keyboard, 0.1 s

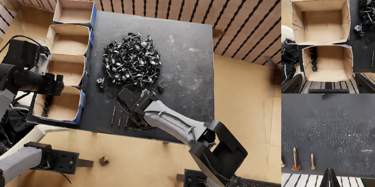R 7 870 167, -2 100 0, 100 2 -9, 2. L -315 715 274, 3 96 28, 99 0 -13, 92. Camera 903, 0 95 32, 100 0 0

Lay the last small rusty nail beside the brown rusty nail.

R> f1 x2
